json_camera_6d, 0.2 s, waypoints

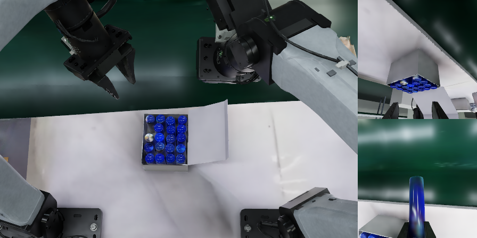R 62 -92 623, -20 1 98, 98 1 20, 17. L -99 -59 609, 36 61 71, 65 -71 28, 38. Camera 685, -2 -33 -94
{"right": {"position": [0.062, -0.092, 0.623], "rotation": [0.010, -1.000, 0.007, 0.980, 0.011, 0.201], "gripper": 0.017}, "left": {"position": [-0.099, -0.059, 0.609], "rotation": [-0.668, -0.364, 0.648, 0.653, -0.705, 0.276], "gripper": 0.038}}

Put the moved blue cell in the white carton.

{"right": {"position": [-0.014, -0.033, 0.570], "rotation": [0.101, -0.914, 0.393, 0.929, 0.228, 0.292], "gripper": 0.004}, "left": {"position": [-0.168, -0.105, 0.629], "rotation": [-0.892, -0.214, 0.399, 0.356, -0.876, 0.326], "gripper": 0.038}}
